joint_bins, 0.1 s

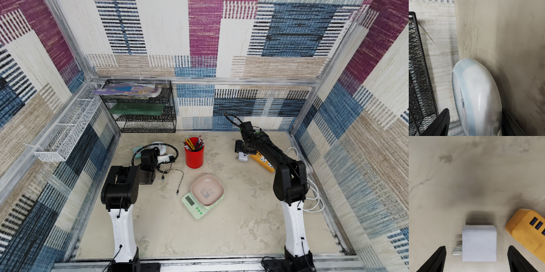R joints 14 134 117 -49 11 21, 546 -206 71, 43 -8 -90, -17 -99 1, 69. L joints -1 126 63 40 0 90, 560 298 33, 91 -1 -42, -42 0 -91, 54. Camera -70 57 872, 67 -4 -74, -3 -100 2

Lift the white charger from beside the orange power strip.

128 128 128 128 128 128 191 128 128 128 128 128 128 133
